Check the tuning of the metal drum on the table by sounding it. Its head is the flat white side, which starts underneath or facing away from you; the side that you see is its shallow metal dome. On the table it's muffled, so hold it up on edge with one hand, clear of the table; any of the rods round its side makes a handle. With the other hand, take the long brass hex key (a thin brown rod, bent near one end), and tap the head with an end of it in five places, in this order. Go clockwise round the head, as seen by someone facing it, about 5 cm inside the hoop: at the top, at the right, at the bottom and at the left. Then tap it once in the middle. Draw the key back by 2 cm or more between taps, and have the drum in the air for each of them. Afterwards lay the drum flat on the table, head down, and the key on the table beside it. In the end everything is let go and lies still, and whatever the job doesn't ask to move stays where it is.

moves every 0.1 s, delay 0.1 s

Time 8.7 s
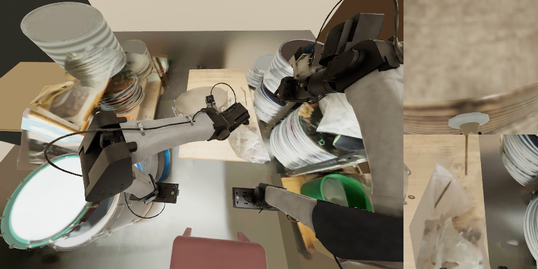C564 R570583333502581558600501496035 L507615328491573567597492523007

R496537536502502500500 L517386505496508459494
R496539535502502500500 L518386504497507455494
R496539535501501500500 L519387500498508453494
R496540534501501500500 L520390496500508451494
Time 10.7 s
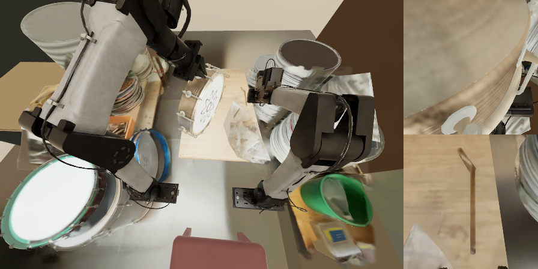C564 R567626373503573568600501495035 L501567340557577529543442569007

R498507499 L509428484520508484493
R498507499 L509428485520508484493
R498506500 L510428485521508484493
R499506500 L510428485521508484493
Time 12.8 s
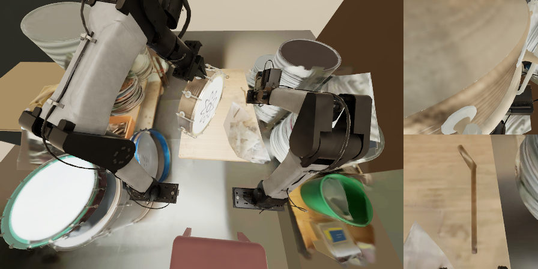C564 R567627373503573568600500495035 L500568340556577529543443570007

L510428485520508484493
R500503504 L510428485521508484493
R500506508 L510428485521508484493
R501515516 L510428485520508484493
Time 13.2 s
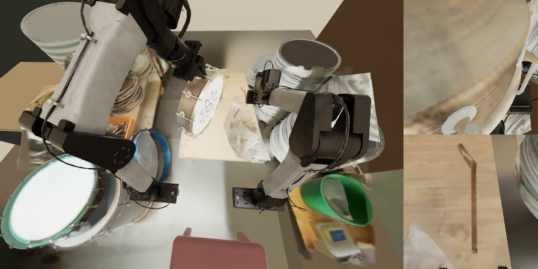C564 R567628373503573568600500495035 L500568340556577529543443570007

R501519525 L510428484520508484493
R502521530 L510428485521508484493
R502521530 L510428485521508484493
R501520525 L510428484520508484493
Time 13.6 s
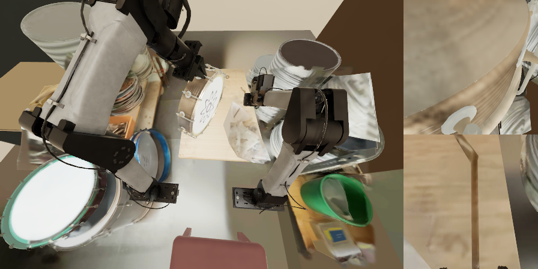C564 R567640378503575566600500495035 L500568340556577529543443570007

R501519521 L510428484520508484493
R500515516 L510428485521508484493
R501511513 L510428485521508484493
R501505510 L510428484520508484493
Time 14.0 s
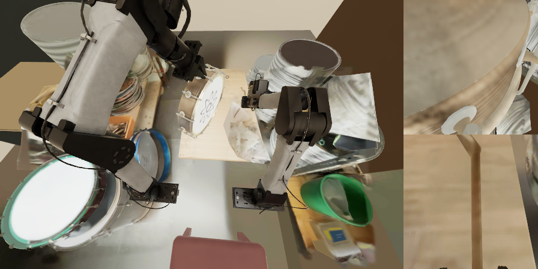C564 R567648383503574567600500495035 L500568340556577529543443570007

R500506506 L510428484520508484493
R500506503499500500491 L510428485521508484493
R500506502499500500491 L510428485521508484493
R500506502499500500495 L510428484520508484493
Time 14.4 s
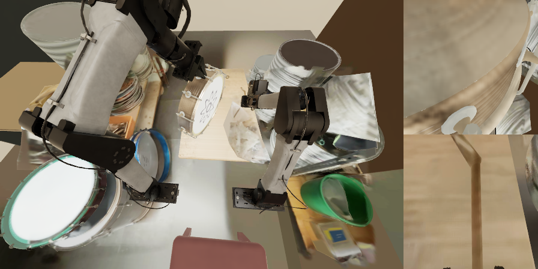C564 R567648384504573569600500495029 L500568340556577529543443570007

R501506501 L510428484520508484493
R501506501 L510428485521508484493
R501506501 L510428485521508484493
R501506501499500500474 L510428484520508484493
R501506501499500500474 L510428484520508484493
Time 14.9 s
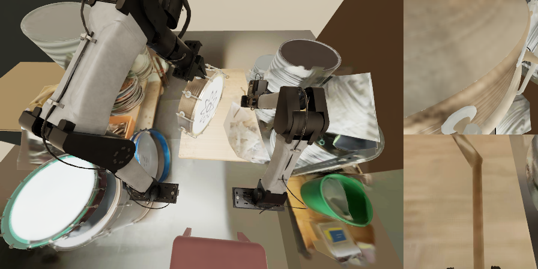C564 R567648384503573569600500495026 L500568340556577529543443570007

R502506500498500500489 L510428485520508484493
R502506500498500500489 L510428485520508484493
R502506500498500500489 L510428485521508484493
R502506499 L510428485521508484493
R502506499 L510428484520508484493
R501502498 L510428484520508484493
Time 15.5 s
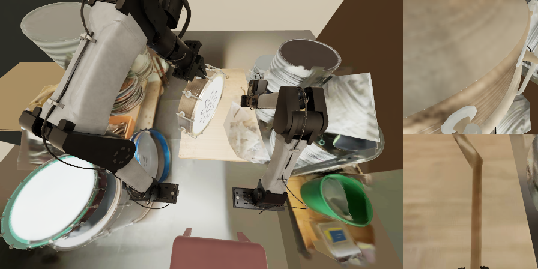C564 R567648385503572569600501495012 L500568340556577529543443570007

R501497498 L510428485520508484493
R502484496 L510428485520508484493
R502471493500499500490 L510428485521508484493
R503454485502497501490 L510428485521508484493
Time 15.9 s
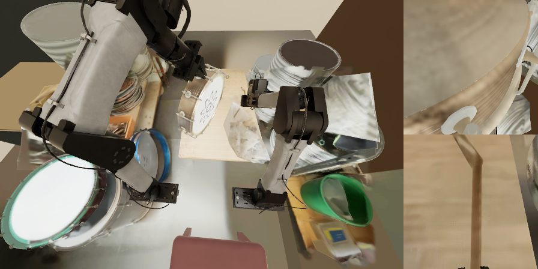C564 R567648385503574568600501495012 L500568340556577529543443570007

R505440478505496501490 L510428484520508484493
R506427469510492501490 L510428484520508484493
R508418463515490501490 L510428484520508484493
R508421452516487502490 L510428485520508484493
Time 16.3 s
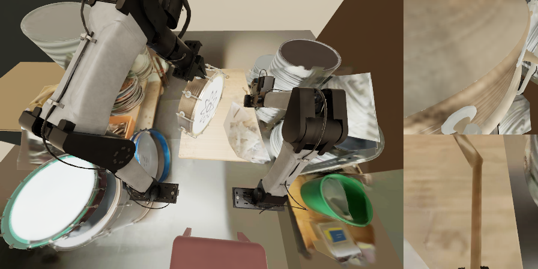C564 R568638375500575566600502497012 L500568340556577529543443570007

R504429445516484502490 L510428485521508484493
R495436441516482503490 L510428485521508484493
R487440439516481503490 L510428484520508484493
R477442439516480502490 L510428484520508484493
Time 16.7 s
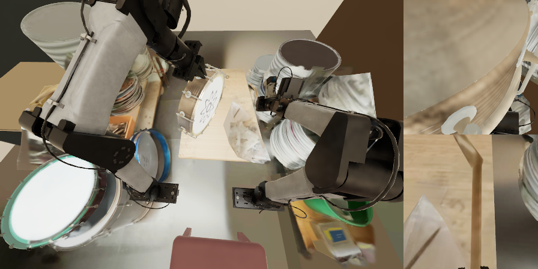C564 R571620356491566574600505507012 L500568340556577529543443570007

R472443439516480502490 L510428485521508484493
R468444440517480502490 L510428485520508484493
R466446440517481502490 L510428484520508484493
R463448441517481502490 L510428484521508484493
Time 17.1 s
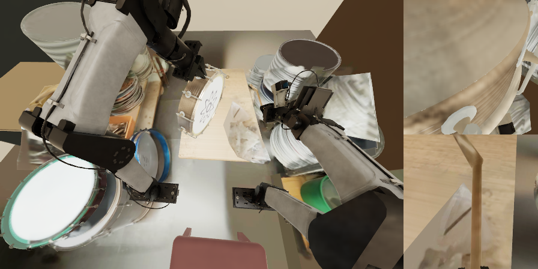C564 R564605335477557579597507523012 L500568340556577529543443570007

R461449441517482502490 L510428485520508484493
R460451441516482502490 L510428484520508484493
R459453441516482502490 L510428485521508484493
R459455443516483502490 L510428485521508484493
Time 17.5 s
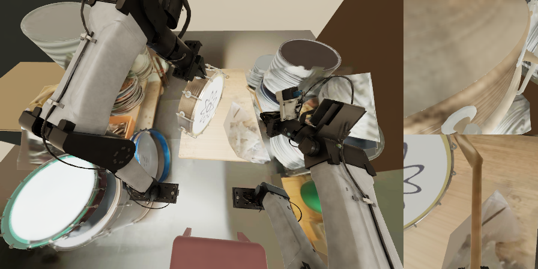C564 R554592316464547581593507537012 L500568340556577529543443570007

R460453445517483502490 L510428484520508484493
R467457457516486501490 L510428484520508484493
R474460469515488499490 L510428485520508484493
R483474481511491499490 L510428485520508484493
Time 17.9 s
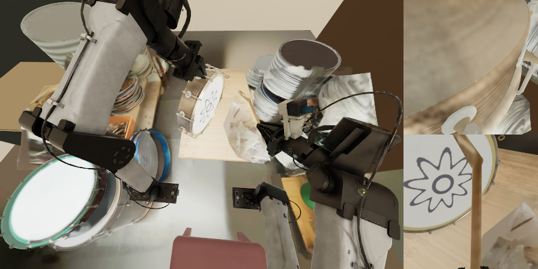C564 R544582300453538580587506548012 L500568340556577529543443570007

R489481488509494499490 L510428485521508484493
R492484492508496498490 L510428485521508484493
R493485492507497498490 L510428484520508484493
R494486493507497498490 L510428484520508484493
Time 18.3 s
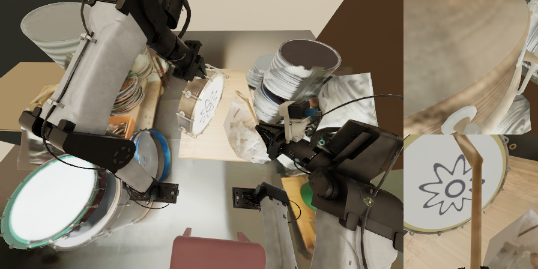C564 R542580298450535579585505552012 L500568340556577529543443570007

R495486493507497498490 L510428485520508484493
R495486493507497498490 L510428484520508484493
R494486493507497498490 L510428485521508484493
R494486493507497498490 L510428485521508484493
R494486493507498498490 L509428484520508484493
R495486494507498498490 L510428484520508484493
R495486494507498498490 L510428485521508484493
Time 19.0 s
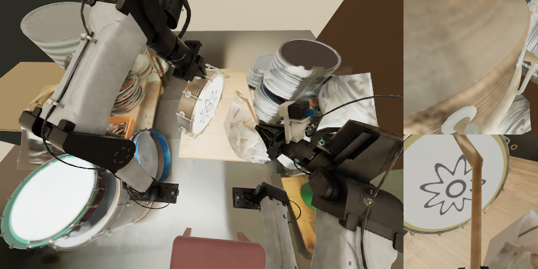C564 R541579298450535579585505552012 L500568340556577529543443570007

R496487494506498498490 L510428485520508484493
R496487494506498498490 L510428484520508484493
R496486494506498498490 L510428485521508484493
R495486494506498499490 L510428484520508484493
R495486494507498498490 L510428484520508484493
R496487494506498498490 L510428485520508484493
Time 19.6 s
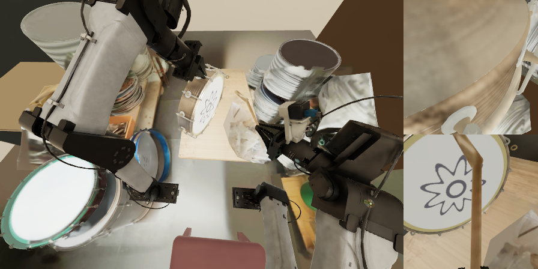C564 R541579298450535579585505552012 L500568340556577529543443570007

R496487494506498498490 L510428485520508484493
R496487495507498498490 L510428485521508484493
R495487494507498499490 L510428484521508484493
R495487494506498499490 L510428484520508484493
R495487494506498498490 L510428484520508484493
R496487494506498498490 L510428484520508484493
R496487495506498499490 L510428484520508484493
R495493500504497497490 L510428485520508484493
R494500505502496496490 L510428484520508484493
R490515519498495493490 L510428484521508484493
R487530531493495491490 L510428484520508484493
R477537538490497492490 L510428484520508484493
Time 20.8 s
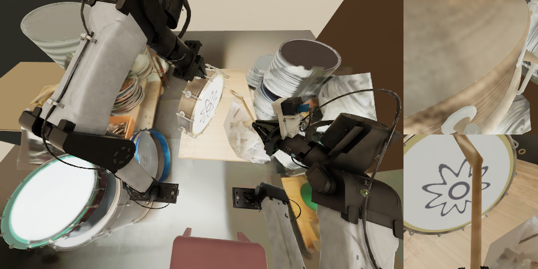C564 R538581302446537575581501558012 L500567340556577529543443570007

R471535541490501493490 L510428484520508484493
R471519532495504495490 L510428484520508484493
R477508523497506498490 L510428484520508484493
R485499515500507499490 L510428484520508484493
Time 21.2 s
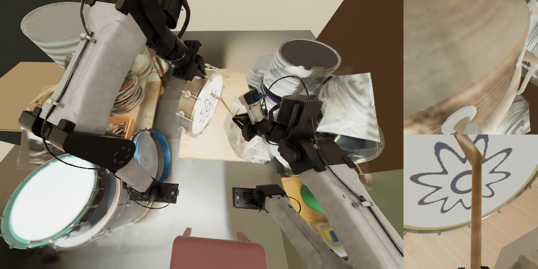C564 R527593315445550567578502563012 L499568341555578530543443570007

R488493511502505501490 L517427480520511483493
R512489495503503501490 L520427476518512481493
R533487480504501502490 L521428474517513481493
R545492481504499501490 L520430473516512482493
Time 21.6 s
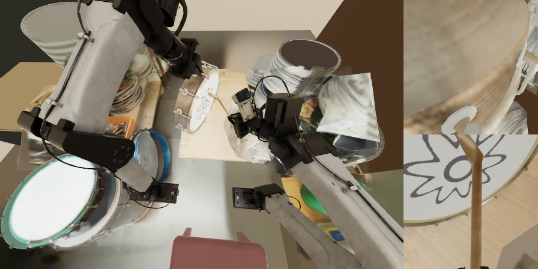C564 R527596317450555567582504557012 L498567343554577533542441569007

R540497488506494499490 L516431476517510483493
R529515507501490497490 L510432480517508485493
R523524522500489495490 L506433482518506486493
R514525534499490494490 L506433484518506486493
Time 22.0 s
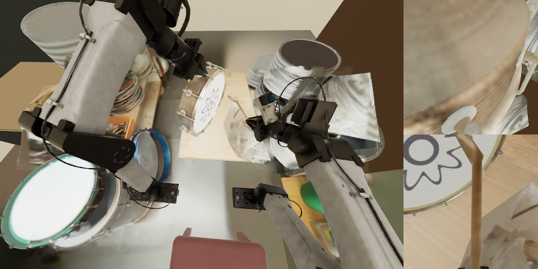C564 R544601316454559567585505553012 L501566340558576530543440568007

R509519540501492494490 L506434484518506487493
R494502540505494495490 L506434484518506487493
R484495537505496495490 L506434484518506487493
R474488528505497497490 L506436484517506487493
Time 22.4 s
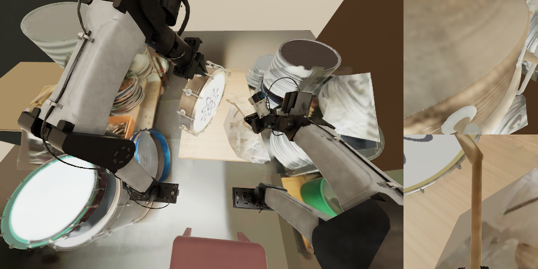C564 R546614328453566559581506558012 L501565340559575530543440567007

R474484525505500499490 L506437483517506487493
R480483519505502500490 L506438484517506487493
R483482517505502501490 L507438483517506487493
R508481501505501502490 L510437481516508485493
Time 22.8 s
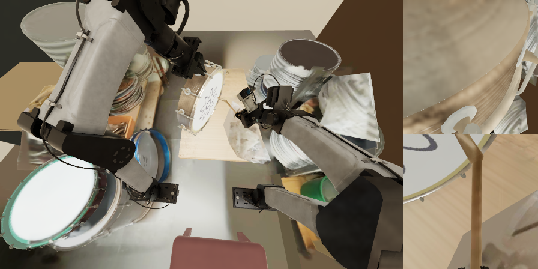C564 R538615335454568558580503560012 L500566341556576532543440567007

R530481487506500502490 L511436479515509484493
R533487472505499500490 L512436479515509484493
R523493462506496498490 L510437480516508485493
R497509454502493497490 L508437482516507486493
